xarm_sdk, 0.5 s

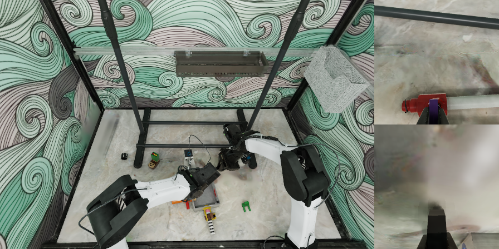R 341 -95 33, -7 37 -93, -98 -20 -1, 14. L 299 60 78, 67 11 -73, 15 -99 -1, 7. Camera -52 74 844, 63 -1 -78, -1 -100 1
right.set_servo_cartesian([340.9, -95.3, 32.7, -179.4, 22.1, -78.4])
right.set_gripper_position(122)
left.set_servo_cartesian([298.8, 60.0, 77.9, -179.0, -43.0, 7.8])
left.set_gripper_position(65)

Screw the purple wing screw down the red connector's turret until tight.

right.set_servo_cartesian([341.8, -97.9, 31.9, -179.4, 21.4, -78.7])
right.set_gripper_position(0)
left.set_servo_cartesian([304.3, 55.6, 87.3, -181.4, -45.0, 9.9])
left.set_gripper_position(0)
